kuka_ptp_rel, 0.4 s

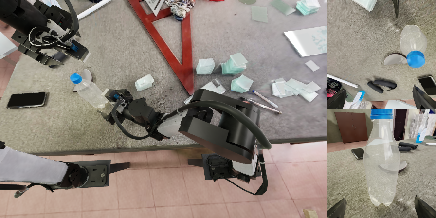R joints 62 126 56 64 2 1, 266 190 93, 49 87 -10, 87 -49 -2, 91. L joints -10 101 120 -92 1 113, 350 238 279, 29 -5 -95, -80 54 -28, 88. Camera 45 -8 557, 36 -4 -93, -5 -100 2

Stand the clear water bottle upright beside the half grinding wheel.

R: PTP_REL {A1 0.03, A2 7.27, A3 12.09, A4 -4.79, A5 -0.39, A6 -0.25}
R: GRIP(91.8)
L: PTP_REL {A1 -0.02, A2 -0.07, A3 -0.18, A4 0.06, A5 -0.01, A6 -0.02}
L: GRIP(87.2)
